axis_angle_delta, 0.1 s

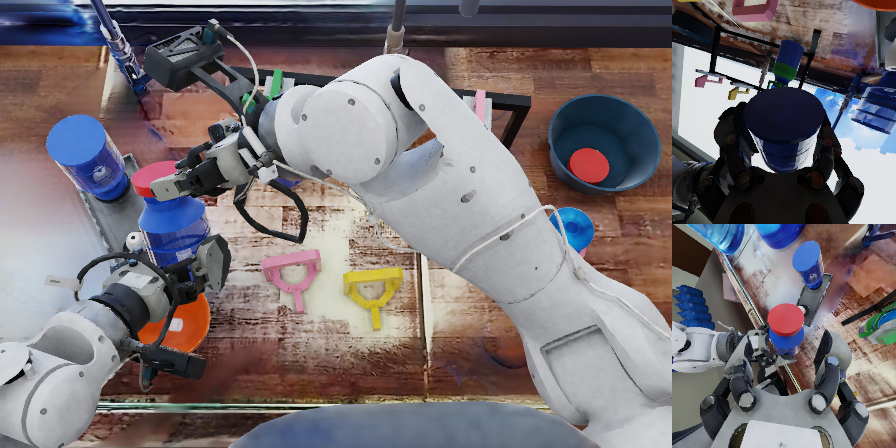R 470 173 306, 14 75 -64, 73 -52 -45, 89. L 432 193 185, 77 -42 -48, 29 90 -33, 85. Camera 166 20 893, 38 0 -92, 0 -100 0

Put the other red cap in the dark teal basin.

right position: 0.2 0.8 -0.7; rotation: -0.98 -0.15 -0.11 0.1; gripper: 9.0
left position: 0.0 0.0 0.0; gripper: 7.5
